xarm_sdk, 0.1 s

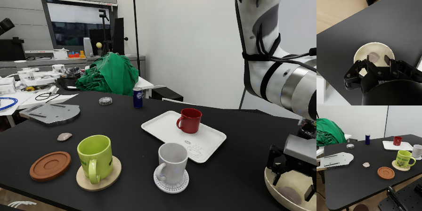R 360 -546 42, -2 2 -100, 46 89 1, 62. Camera 33 -261 392, 89 17 -43, 20 -98 3
arm.set_servo_cartesian([359.7, -546.5, 41.7, 179.6, -1.5, 152.3])
arm.set_gripper_position(597)

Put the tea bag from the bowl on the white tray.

arm.set_servo_cartesian([366.7, -557.4, 23.8, 180.0, -0.3, 152.0])
arm.set_gripper_position(595)
